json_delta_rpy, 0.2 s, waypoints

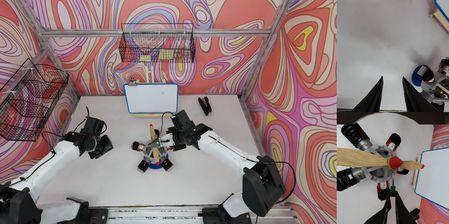R 297 -57 166, 35 47 -81, 84 22 50, 9. L 271 231 127, 36 -10 -93, 45 -85 27, 37. Camera -124 -58 881, 64 0 -77, -1 -100 0

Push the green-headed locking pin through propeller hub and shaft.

{"right": {"position": {"x": 1.3, "y": -1.0, "z": 1.4}, "rotation": {"roll": 0.6, "pitch": 0.0, "yaw": -0.1}, "grip": 0.00}, "left": {"position": {"x": 0.1, "y": -0.3, "z": 0.1}}}
